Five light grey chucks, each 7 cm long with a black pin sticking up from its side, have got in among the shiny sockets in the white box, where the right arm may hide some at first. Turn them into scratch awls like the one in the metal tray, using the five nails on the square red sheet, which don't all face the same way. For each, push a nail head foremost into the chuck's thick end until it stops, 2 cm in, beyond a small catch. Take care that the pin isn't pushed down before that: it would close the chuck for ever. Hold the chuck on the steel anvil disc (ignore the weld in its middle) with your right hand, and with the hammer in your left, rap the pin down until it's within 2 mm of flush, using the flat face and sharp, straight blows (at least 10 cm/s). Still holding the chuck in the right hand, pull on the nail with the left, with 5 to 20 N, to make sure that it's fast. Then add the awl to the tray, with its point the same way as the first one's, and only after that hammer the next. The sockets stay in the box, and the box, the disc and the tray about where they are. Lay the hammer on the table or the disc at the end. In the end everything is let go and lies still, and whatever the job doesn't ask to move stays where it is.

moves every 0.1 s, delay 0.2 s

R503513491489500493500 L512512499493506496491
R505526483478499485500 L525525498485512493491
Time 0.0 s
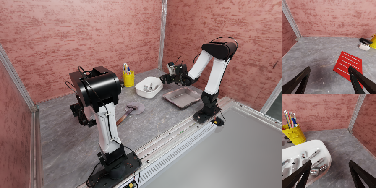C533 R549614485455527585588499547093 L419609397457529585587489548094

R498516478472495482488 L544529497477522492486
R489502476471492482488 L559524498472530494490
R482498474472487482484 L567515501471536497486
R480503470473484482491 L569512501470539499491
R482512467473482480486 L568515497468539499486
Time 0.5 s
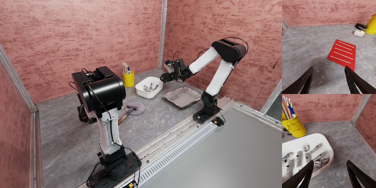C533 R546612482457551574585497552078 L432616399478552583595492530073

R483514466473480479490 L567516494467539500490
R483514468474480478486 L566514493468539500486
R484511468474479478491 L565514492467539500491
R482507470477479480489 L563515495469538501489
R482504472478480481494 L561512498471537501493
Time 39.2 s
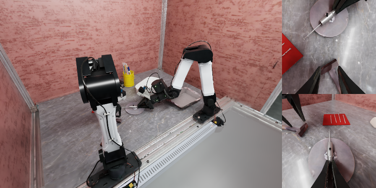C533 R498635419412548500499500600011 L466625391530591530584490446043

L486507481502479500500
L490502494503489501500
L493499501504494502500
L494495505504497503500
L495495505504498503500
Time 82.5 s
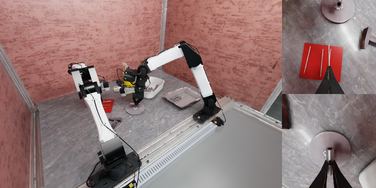C533 R495629420478598499500501600015 L440624424551586498513490401001

R499497500
R499497500
R499497500
R499497500
R499497500
R499497500
R500497500
R500497500
R500497500
R499497500
R500497500
R500497500
R500498500
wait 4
R498504500
R497506500500500501490
R496512500
R497518499
R499520499
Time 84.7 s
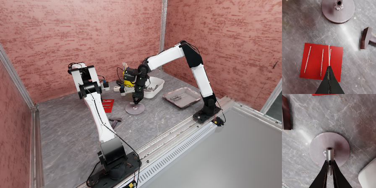C533 R494629420476597500500500600015 L440624424550586498513491401001

R500521498
R500518499499500498490
R501517498
R501515499
R501515499
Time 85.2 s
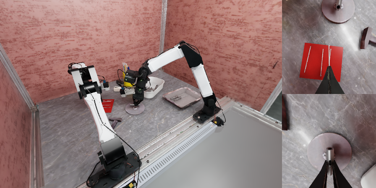C533 R494631420475597500500500600015 L440624424550586498513491401001

R502515499499500497490
R502515499499500497490
R503514499499501496514
R504514499500501496513
R502510499500500497511
R499504499
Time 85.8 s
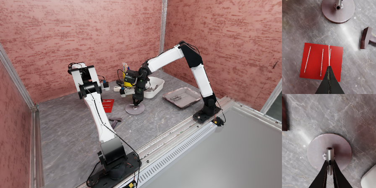C533 R494632420475597500500500600026 L440624424550586498513491401001

R491497500500500505500
R484492501500500511500
R478484502501499524500
R476475502501499535500
R478464502501498546500
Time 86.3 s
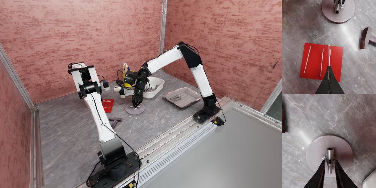C533 R492635420471596501500499600027 L440624424550586498513491401001

R473454503502498554500
R477454503502498556500 L503501503502500501500
R480455505502498556500 L507502505503500501500
R486463504501499550500 L519502504504500502500
R490468504501499545500 L529500503505500502500
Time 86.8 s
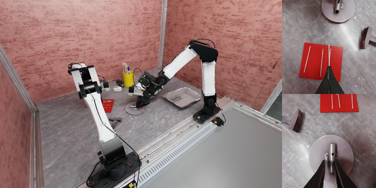C533 R497634419432573501499498600027 L440625423550586498513490401001

R490478503501499534500 L541499501504501501500
R491491503500500523500 L544498503504501501500
R493500502499500513500 L539502505503502500500
R497503502499500507500 L535507505502502499500
R496499502499500505500 L529510507502503499500
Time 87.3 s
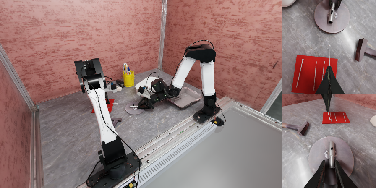C533 R499636419414551501500499600027 L455625419549587497511490401001

R498499502499500503500 L526511507502504498500
R498499502499500503473 L521509508502504498500
R499499502499500502473 L517508508503504498500
R499499502499500502489 L514509506502503498500
R499499502499500502489 L514510505501502498500
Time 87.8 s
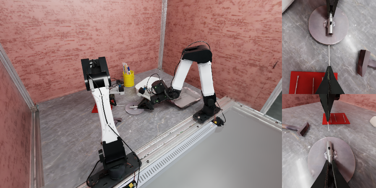C533 R498636419412548501500499600011 L463628420548587494506490401001

R499500502499500500489 L512509504500502498500
R499501502500500498490 L511508503500502497500
R500501501 L509507502500501497500
L508507501
L508506501499501497500
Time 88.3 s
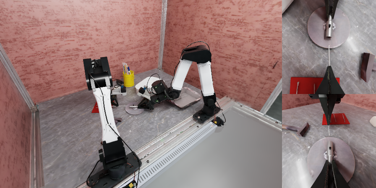C533 R498636419412548500500500600011 L466630421548588494504491401001

L507505502
L507504503
L507504503
L506504503
L504504502
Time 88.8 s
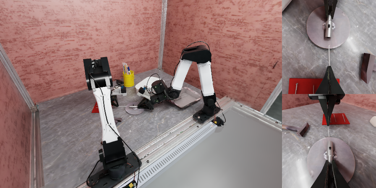C533 R498636419412548500500500600011 L466630420548587494504491401001

L502504501
L501504499
L500502499
hold
hold
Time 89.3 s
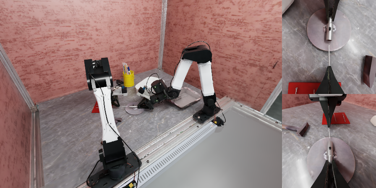C533 R498636419413549500500500600011 L468631421550586493503490401001

hold
L503501500500501501500
L506502500
L509502500500503501500
L510502500500503501500
L510502500500503501500
L509502500500503501500
L509502500
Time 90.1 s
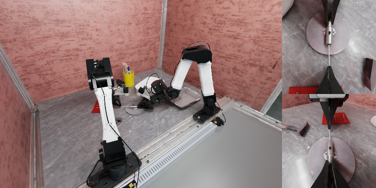C533 R498636419413549500500500600011 L471631421550586492500490400001

L512501500500503500500
L518500499499504498500
L524498497499504495500
L529495496499504493500
L529494495498503491500
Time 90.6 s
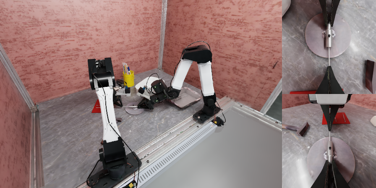C533 R498636419413549500500500600011 L474632422549587490496490401001

L524493494498501491500
L523493494498501490500
L523493494498501490500
L523493494498501490500
L523493494498501490500
L523493494498501490500
L522493494498501490500
L521493495498501491500
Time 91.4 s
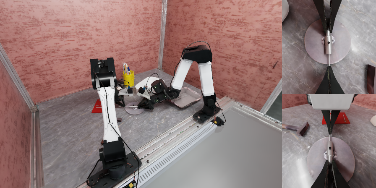C533 R498636419413549500500500600011 L477632422549587489495490401001

L521493495498501491500
L521493495498501491500
L511496496499500495500
L502498498500499498500
L502498498500500498520
L503498498500500498520
L502498498500500499514
L495501499
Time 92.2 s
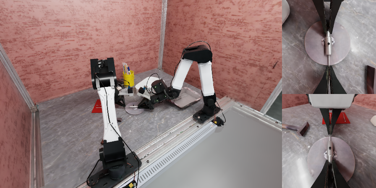C533 R498636419413549500500500600011 L479631421552585488494490401019

L490502500500499503500
L488503500500499504500
L488503500500499504500
L490502500501499504500
L490498498499499504500
L491494495498500503500
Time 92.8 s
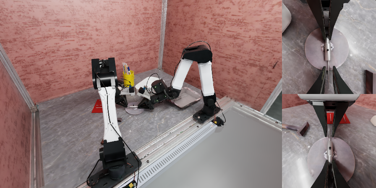C533 R498636419413549500500500600011 L480631421553584488493489401019

L487481501501499502512
L483469506504498502512
L477466507509486504510
L475468502512475506500
L478476486510460507506
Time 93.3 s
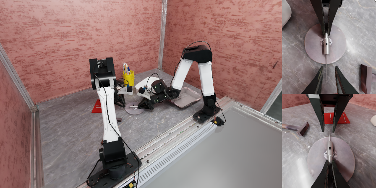C533 R498636419413549500500500600011 L475628421552585489498489401032

L479482482510449507500
L479490476507441507506
L478495474505437507500
L478496474504435506505
L478496472503434505500
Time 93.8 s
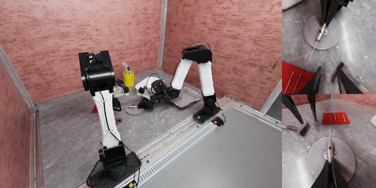C533 R498636419413549500500500600011 L469624402543589516553490416041

L480499472503443503500
L480502473503451502500
L482504481504467501500
L485504488504480501500
L488499501505490502500
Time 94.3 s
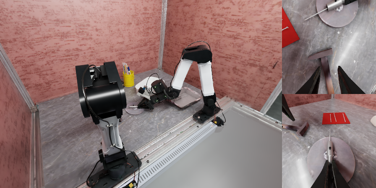C533 R498636419413549500500500600011 L464628382524592532593488465043

L490495508506495503500
L492493512506497503500
L492493512506498504500
L492493512506498504500
L492493512506499504500
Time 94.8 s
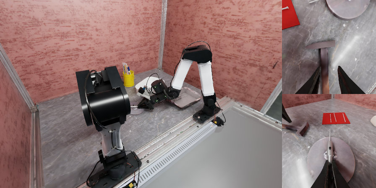C533 R498636419413549500500500600011 L463629380523592533595486472043

L494493510506499503500
L495495507504499502500
L497497504
L499499502
hold
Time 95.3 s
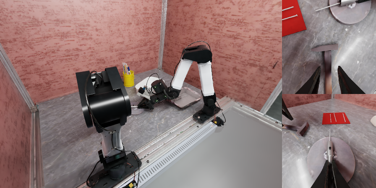C533 R498636419413549500500500600011 L461627382520590538596490473043

hold
hold
L499503505501500501500
L497505510503500502500
L497513510503499501500
L498521506
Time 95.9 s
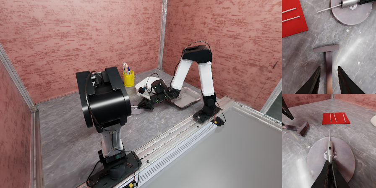C533 R498636419413549500500500600011 L460627383518590540596492474043

L502525499498500499500
L504523495497500499500
L503514497
L503509498
L502505499
